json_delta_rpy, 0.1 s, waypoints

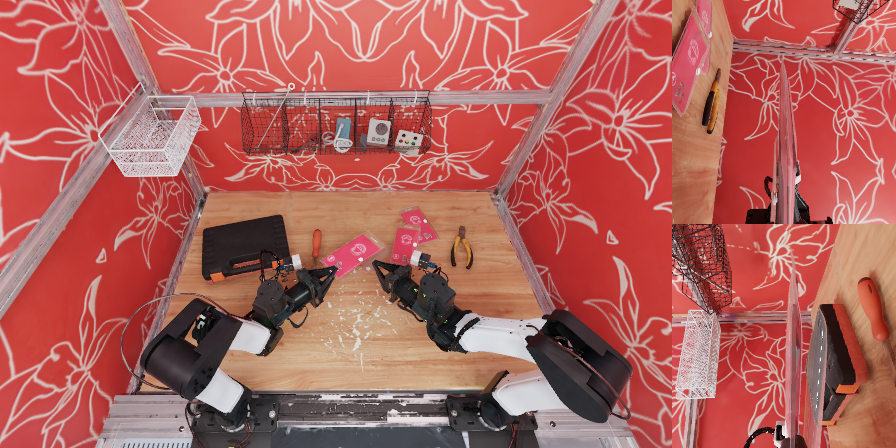R 309 -47 173, 78 62 -11, -8 -8 -99, 1. L 295 71 164, 63 -78 1, 6 6 100, 9. Camera -133 58 875, 64 0 -77, 0 -100 -1

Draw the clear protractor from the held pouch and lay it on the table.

{"right": {"position": {"x": -27.8, "y": -23.1, "z": -10.4}, "rotation": {"roll": 0.2, "pitch": -0.6, "yaw": -0.2}, "grip": 0.00}, "left": {"position": {"x": 3.3, "y": 2.4, "z": -0.6}, "rotation": {"roll": 0.2, "pitch": -0.1, "yaw": 1.6}, "grip": 0.06}}
